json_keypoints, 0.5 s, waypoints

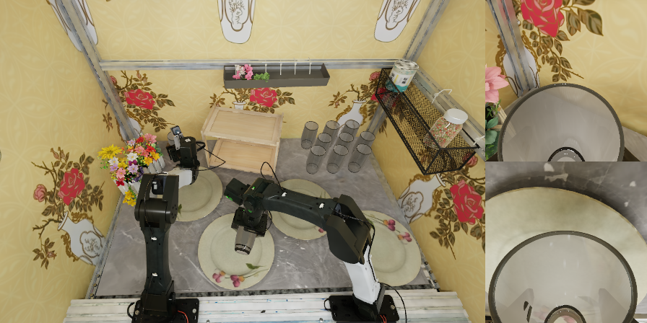R 230 49 71, -6 15 -99, -26 -96 -13, 66. L 612 341 139, 85 49 -19, 50 -87 -1, 66. Camera -125 61 887, 64 0 -77, -2 -100 -1
{"right": {"points": [237.7, 31.1, 190.0, 241.3, 90.0, 77.0, 219.4, 7.7, 66.0]}, "left": {"points": [510.3, 282.1, 162.1, 633.6, 304.2, 138.3, 590.6, 378.5, 139.3]}}

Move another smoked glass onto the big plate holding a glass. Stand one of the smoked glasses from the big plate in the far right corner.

{"right": {"points": [287.2, -134.9, 228.8, 337.1, -110.5, 120.2, 328.7, -154.4, 115.7]}, "left": {"points": [410.0, 194.8, 193.3, 520.3, 234.1, 158.6, 497.5, 273.2, 160.0]}}
